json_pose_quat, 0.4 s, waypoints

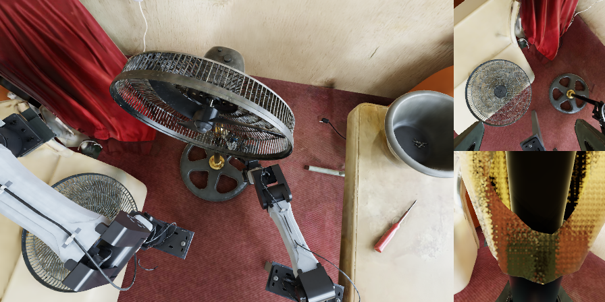R 434 200 -193, 31 95 -1, 95 -31 -1, 31. L 97 490 311, 24 44 -87, 87 -49 0, 92. Camera 52 23 799, 32 11 -94, 32 -95 0
{"right": {"position": [0.434, 0.200, -0.193], "rotation": [0.416, -0.577, -0.413, -0.568], "gripper": 0.031}, "left": {"position": [0.097, 0.490, 0.311], "rotation": [0.132, -0.835, -0.485, -0.222], "gripper": 0.092}}

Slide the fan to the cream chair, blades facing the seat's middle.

{"right": {"position": [0.418, 0.249, -0.153], "rotation": [0.390, -0.575, -0.366, -0.619], "gripper": 0.000}, "left": {"position": [0.098, 0.490, 0.311]}}
